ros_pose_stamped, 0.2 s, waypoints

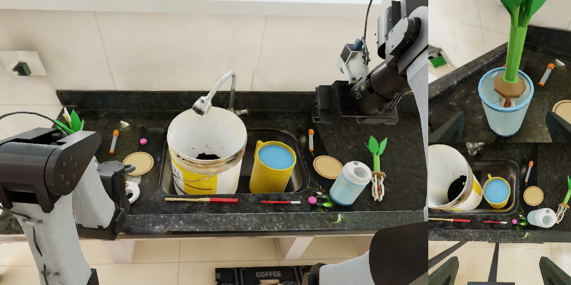R 276 -274 369, 47 2 -88, -1 -100 -2, 92. L 343 309 107, 74 62 -28, 64 -77 -1, 92. Camera -120 6 702, 70 -6 -71, -4 -100 4
right_pose: {position: {x: 0.2762, y: -0.2740, z: 0.3689}, orientation: {x: -0.970, y: 0.006, z: -0.244, w: 0.010}}
right_gripper: {position: 0.0922}
left_pose: {position: {x: 0.3434, y: 0.3089, z: 0.1065}, orientation: {x: -0.753, y: -0.267, z: -0.564, w: 0.209}}
left_gripper: {position: 0.0922}

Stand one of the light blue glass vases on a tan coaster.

left_pose: {position: {x: 0.3492, y: 0.3106, z: 0.1107}, orientation: {x: -0.747, y: -0.269, z: -0.571, w: 0.207}}
